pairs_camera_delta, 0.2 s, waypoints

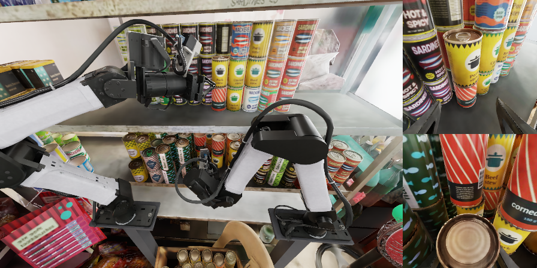R 9 127 660, -8 -42 90, 100 -8 5, 53. L 7 -153 465, 73 -24 64, 67 44 -60, 65. Camera 570, -4 -80 -60

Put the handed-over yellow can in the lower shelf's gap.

R: position x=+8 y=+4 z=+12 rotation rx=+0.4 ry=+1.8 rz=+0.0 grip=-12 | L: position x=+0 y=-6 z=+3 rotation rx=-0.6 ry=-0.3 rz=-0.8 grip=+1
